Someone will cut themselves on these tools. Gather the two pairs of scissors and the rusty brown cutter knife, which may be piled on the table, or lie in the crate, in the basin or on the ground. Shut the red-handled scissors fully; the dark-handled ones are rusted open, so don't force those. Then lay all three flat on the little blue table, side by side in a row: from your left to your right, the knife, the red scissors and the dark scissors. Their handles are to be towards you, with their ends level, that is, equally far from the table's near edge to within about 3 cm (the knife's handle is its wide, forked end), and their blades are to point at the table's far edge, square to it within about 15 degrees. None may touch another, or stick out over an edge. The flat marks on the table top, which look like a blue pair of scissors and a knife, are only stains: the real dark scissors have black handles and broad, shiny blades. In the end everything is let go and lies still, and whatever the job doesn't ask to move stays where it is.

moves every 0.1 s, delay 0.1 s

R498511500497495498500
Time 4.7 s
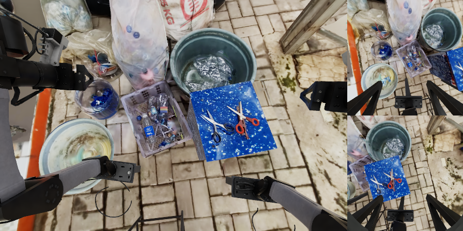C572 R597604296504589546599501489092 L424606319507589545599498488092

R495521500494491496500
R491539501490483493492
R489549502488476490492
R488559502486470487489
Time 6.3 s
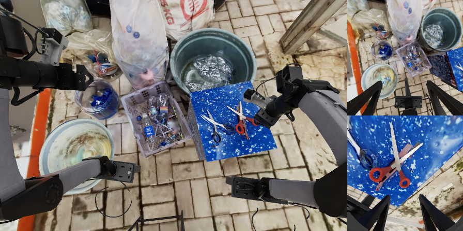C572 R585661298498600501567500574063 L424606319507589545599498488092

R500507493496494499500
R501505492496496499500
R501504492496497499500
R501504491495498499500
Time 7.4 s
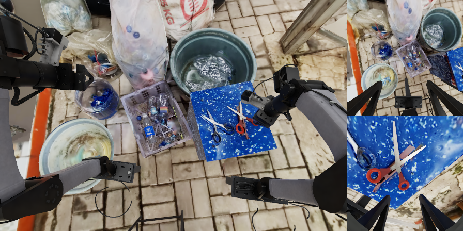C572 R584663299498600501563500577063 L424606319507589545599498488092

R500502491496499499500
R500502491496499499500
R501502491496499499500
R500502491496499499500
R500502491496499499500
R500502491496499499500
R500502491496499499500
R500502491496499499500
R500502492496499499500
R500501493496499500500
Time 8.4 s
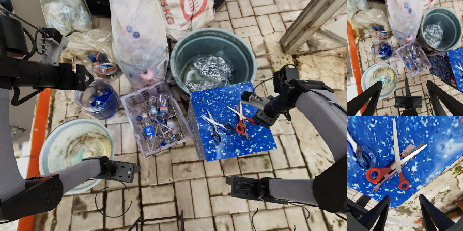C572 R585663298499600501563500578063 L424606319507589545599498488092

R500501493497499500500
R500501494497499500500
R500501494
R500500494
R500500494
R500503494
R500506493
R500509493
R501509495
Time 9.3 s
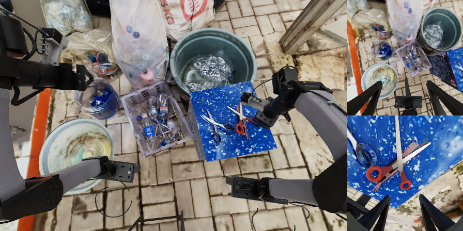C572 R585664297499600498562502578063 L424606319507589545599498488092

R501509499
R502509502
R502510503
R502510503
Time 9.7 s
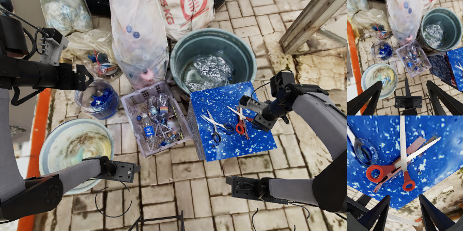C572 R584667295499600496562504578063 L424606319507589545599498488092

R502510503
R503510503
R503510503
R503509503
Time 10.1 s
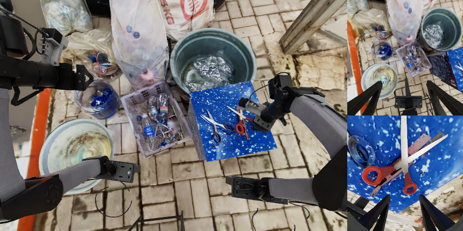C572 R584670294499600496562504579063 L424606319507589545599498488092

R502509504
R502510504
R502510504
R502510504
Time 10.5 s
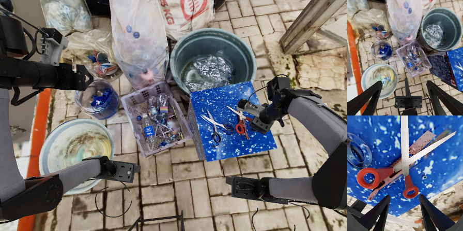C572 R584673294499600496561504579063 L424606319507589545599498488092

R502510505
R502510505
R502510504
R502509504
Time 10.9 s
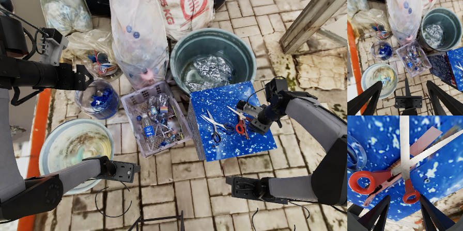C572 R584675294499600496561504579062 L424606319507589545599498488092

R500500500500500500500
R500500500
R500499501
R501498501
R501497501
R501496501
R501496501
R501496501
R501496501
R501496501501501500460
R501496501501501500460
R501496501501501500460
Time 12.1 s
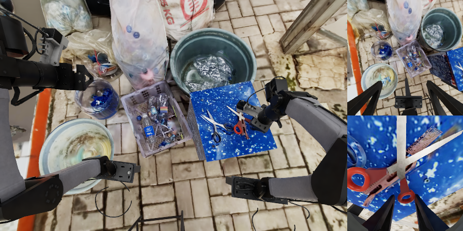C572 R584675294499600496561504579039 L424606319507589545599498488092

R501496501501501500467
R501496501501501500467
R501496501501501500467
R501475501
R501454502
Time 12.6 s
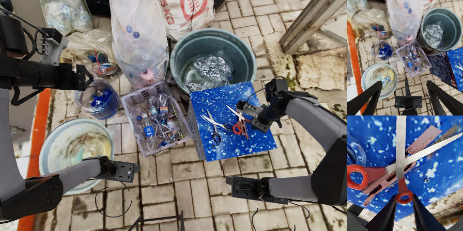C572 R584675294499600496561504579034 L424606319507589545599498488092

R501456502
R501466502
R500484495
R499492493
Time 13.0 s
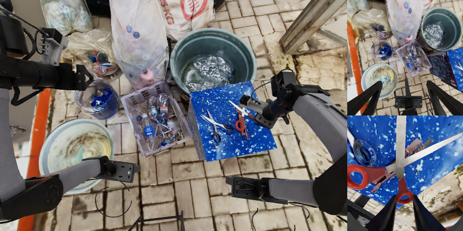C572 R585666295499600498561502579034 L424606319507589545599498488092

R500492498
R500493500
R500493501
R500493501
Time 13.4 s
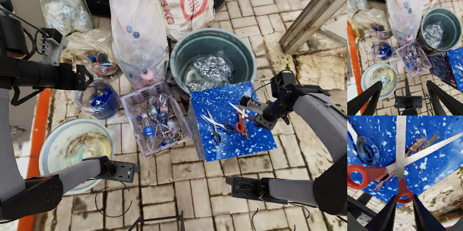C572 R584666294499600496561504579034 L424606319507589545599498488092

R500493501
R500493501
R500493502
R501493502
R501493502
R500493502
R500493503
R500493502
R500493503
R500493502
R500493503
R500493502
R500493503
R500493503
R500493503
R501493503
R501493503
R500493503
R500494502
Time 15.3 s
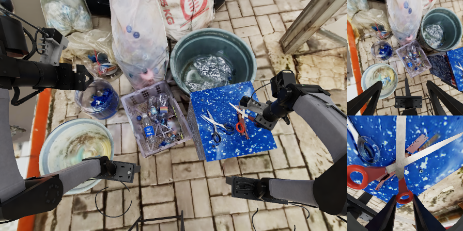C572 R584666294499600495561504579034 L424606319507589545599498488092

R500494502
R499494512
R497494522
R495495543503502500490
R492500556502503500490
R492506552501503500490
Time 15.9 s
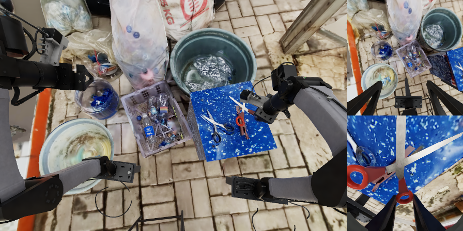C572 R584663303499600499561501579034 L424606319507589545599498488092

R493508543501504500490
R495514526500504500490
R496519518499503500490
R497520511
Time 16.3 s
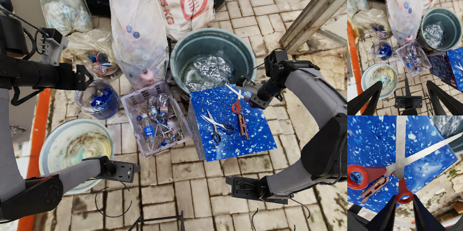C572 R582665315500600500562500578034 L424606319507589545599498488092

R498518511
R499512511503502500490
R499509510503502500490
R499508508
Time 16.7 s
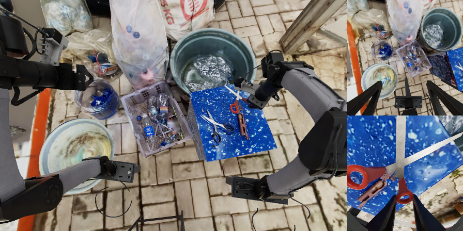C572 R582668316500600499563501578034 L424606319507589545599498488092

R499509506
R499508506
R499509505
R499509505
R499508505
R499508505
R499509505
R499509505
R499508505
R499509505
R499509505
R499509505
R499509505
R499509505
R499508504
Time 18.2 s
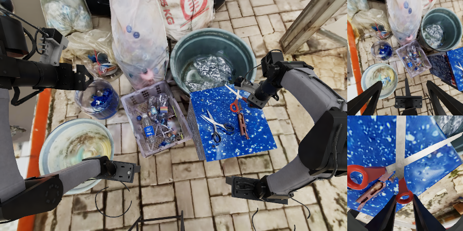C572 R582669317500600500563500577034 L424606319507589545599498488092

R499506502
R499503501
R499502499
R499502498
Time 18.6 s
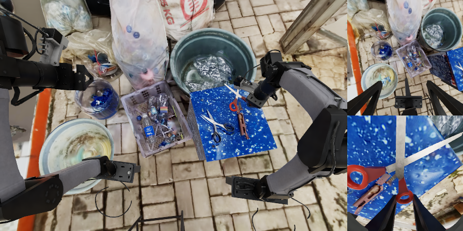C572 R582670318500600501564500577034 L424606319507589545599498488092

R499501498
R499501498
R500502497
R499507496
R499512496498499500490
R499514495
R499514496
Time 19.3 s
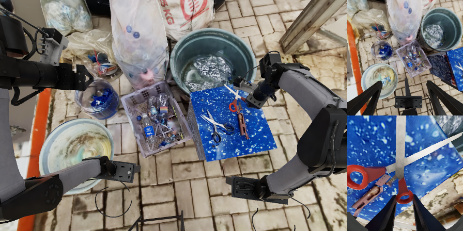C572 R582672317500600500564500577034 L424606319507589545599498488092

R500511496
R500509498
R500506499
R500504499
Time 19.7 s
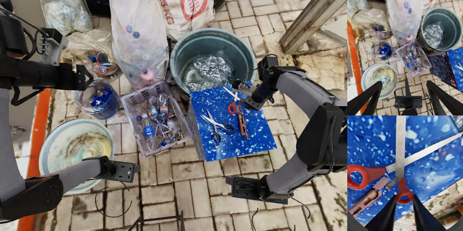C572 R582675317500600500564500577034 L424606319507589545599498488092

R500502498499499500517
R500502497498499500517
R500502497498499500515
R500502497
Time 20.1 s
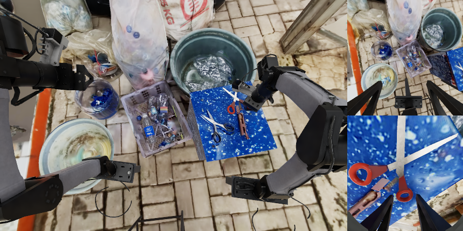C572 R582675317500600500564500577050 L424606319507589545599498488092

R500501497
R500501497
R500487497
R500472497
R496463486499516500500
R492458475500532499500
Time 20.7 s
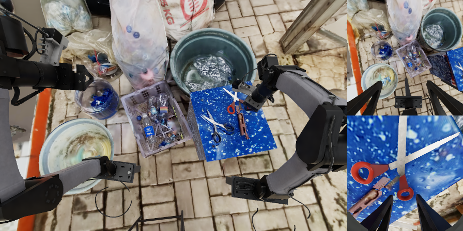C572 R582674317500600499565501576050 L424606319507589545599498488092

R485465454500546499505
R482474438499554500505
R483486435498553500505
R486490443499550500500
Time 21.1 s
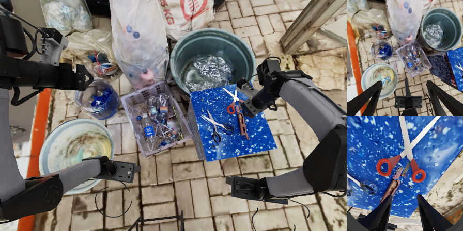C572 R576666304500600499589501546055 L424606319507589545599498488092

R488492457500543500500
R491493465501537500500
R495497478501527500500
R497502485501518500500
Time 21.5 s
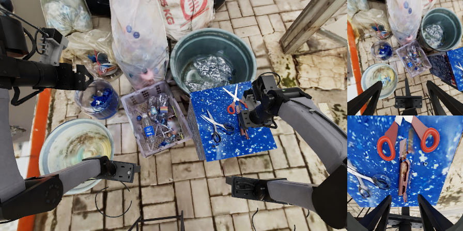C572 R571665291500600497600500509057 L424606319507589545599498488092

R499501493501510500500
R499498498503506500500
R500495502504503500500
R500495502504502500500
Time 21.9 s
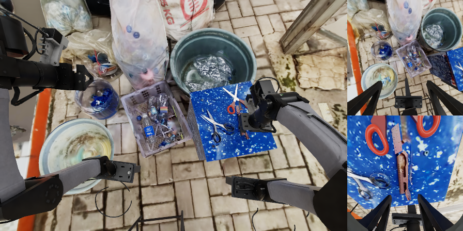C572 R571667288500600495600500498057 L424606319507589545599498488092

R500495501504501500500
R500495501503501500500
R500494501503501500500
R500494501503501500500
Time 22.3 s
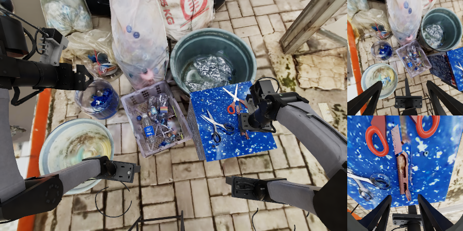C572 R571667288500600495600500497057 L424606319507589545599498488092

R500494501503501500500
R500494501503500500500
R500494501503500500500
R500494501503500500500
R500494501503500500500
R501494501503500500500
R501494501503500500500
R500494501503500500500
R500494501503500500500
R501494501503500500500
R501494501503500500500
R501494501503500500500
R501495501503500500500
R501495501503500500500
R501496501
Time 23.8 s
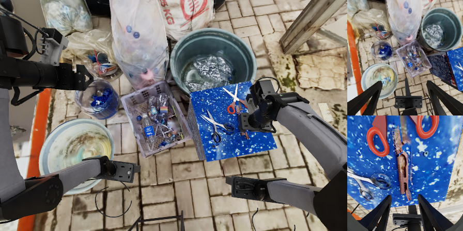C572 R570666288500600496600500497057 L424606319507589545599498488092

R501497500
R501498500
R501498500
R501501499502500500495
R501503499502499500495
R501506498
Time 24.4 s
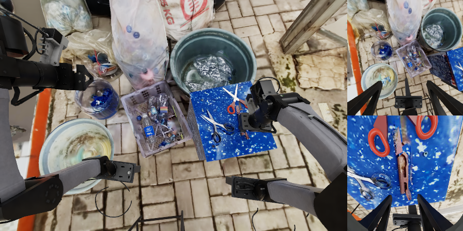C572 R570667288500600497600500497054 L424606319507589545599498488092

R501506500502498500500
R501507501502497500492
R501507502502497500492
R502508501502496500500
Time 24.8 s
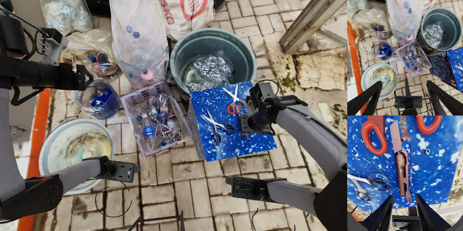C572 R570669287500600497600500497047 L424606319507589545599498488092

R502509500502496500500
R502507501501496500500
R501507502501496500500
R501508503502497500500
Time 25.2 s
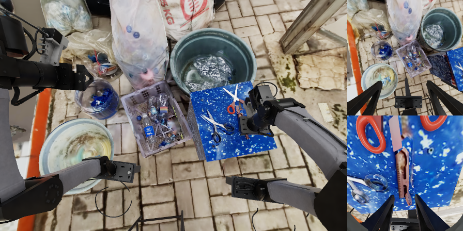C572 R571671286500600497600500499045 L424606319507589545599498488092

R501511501
R501512500
R501512501
R501512502
